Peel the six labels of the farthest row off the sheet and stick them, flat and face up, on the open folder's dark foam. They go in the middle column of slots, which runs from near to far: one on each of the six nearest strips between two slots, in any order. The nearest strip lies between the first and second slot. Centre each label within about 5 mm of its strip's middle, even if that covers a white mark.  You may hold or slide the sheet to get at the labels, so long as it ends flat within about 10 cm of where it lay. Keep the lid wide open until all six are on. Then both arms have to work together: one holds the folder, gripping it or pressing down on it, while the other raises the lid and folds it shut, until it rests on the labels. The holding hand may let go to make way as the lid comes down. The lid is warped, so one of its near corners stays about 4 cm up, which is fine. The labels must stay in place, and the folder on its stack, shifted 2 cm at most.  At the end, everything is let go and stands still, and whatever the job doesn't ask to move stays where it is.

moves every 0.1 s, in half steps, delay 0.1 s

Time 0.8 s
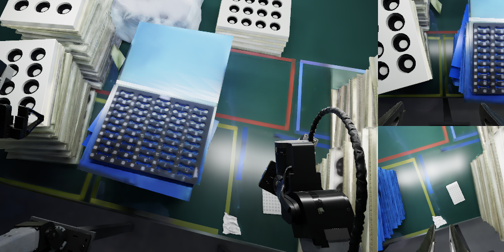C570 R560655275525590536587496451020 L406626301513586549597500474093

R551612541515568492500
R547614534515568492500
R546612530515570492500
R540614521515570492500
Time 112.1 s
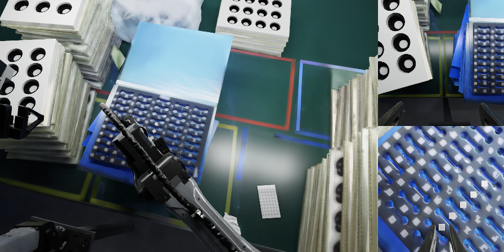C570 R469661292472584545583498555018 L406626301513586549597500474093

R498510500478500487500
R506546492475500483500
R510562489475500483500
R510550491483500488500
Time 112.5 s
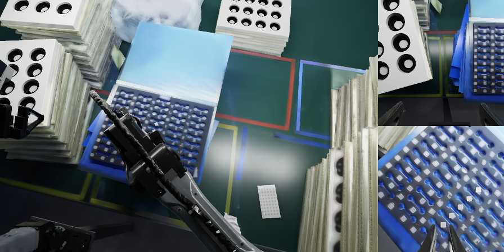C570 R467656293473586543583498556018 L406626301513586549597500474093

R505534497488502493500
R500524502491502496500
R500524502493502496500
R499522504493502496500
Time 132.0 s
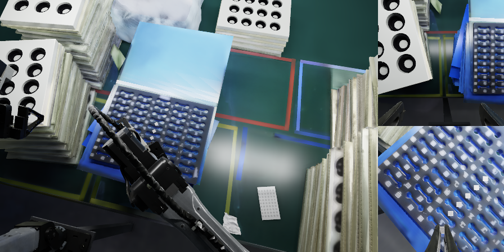C570 R468656287472585544583499556007 L406626301513586549597500474093

R498530499
R494522501
R491512504505500505500
R491504506508502506500
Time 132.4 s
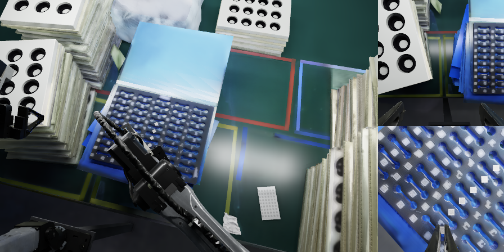C570 R469663286474587541583498556007 L406626301513586549597500474093

R491500506508502506500
R491500506507502504500
R491500506505502505500
R493500506
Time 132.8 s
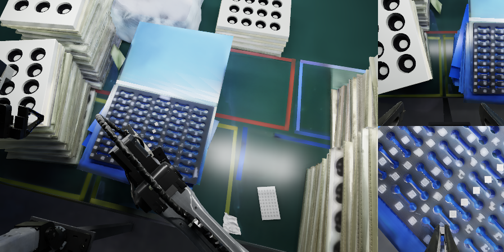C570 R468664286473586542583498556007 L406626301513586549597500474093

R495500505
R495500505
R497500505
R497500503
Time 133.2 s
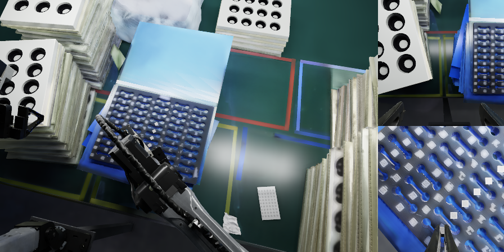C570 R468664286472586543583498556007 L406626301513586549597500474093

hold
hold
hold
hold
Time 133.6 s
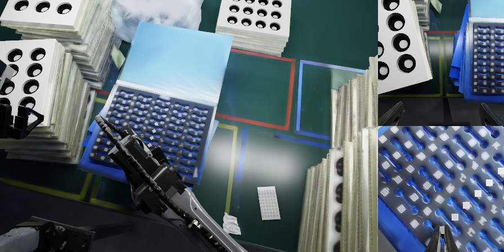C570 R467664286472585544583499556007 L406626301513586549597500474093

hold
R502500501500500498512
R502500500500500498512
R502488500502500501508
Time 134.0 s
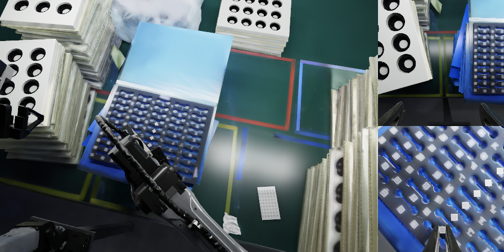C570 R468664286472585544583499555014 L406626301513586549597500474093

R503474497505500503500
R502472500498500499500
R499470502490498494500
R497480503486498491500
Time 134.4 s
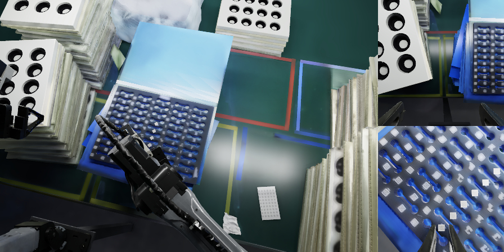C570 R468662286472585545583498555018 L406626301513586549597500474093

R499504502481498488500
R506540492478498485500
R509550487478498485500
R506538490483498490500
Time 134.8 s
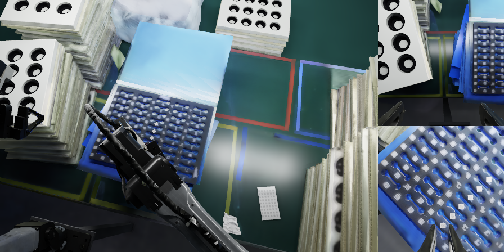C570 R467658287474587542583498555018 L406626301513586549597500474093

R501522496488498495500
R498514500491498498500
R498514500493500498500
R496514501494500499500
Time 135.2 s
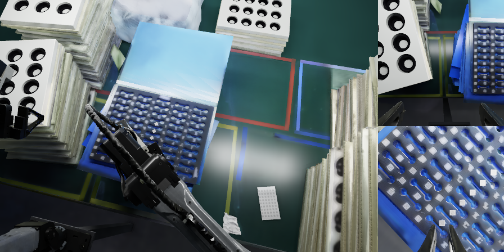C570 R467660286477589539583497556018 L406626301513586549597500474093

R498514500494500499500
R498510500
R500504502
hold
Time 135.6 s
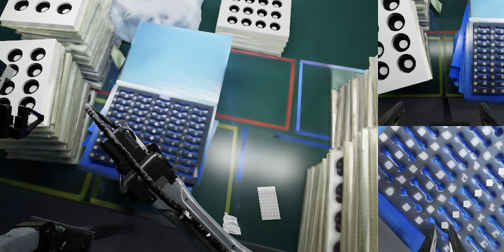C570 R467662286477590536583498556018 L406626301513586549597500474093

R503498503
hold
hold
hold
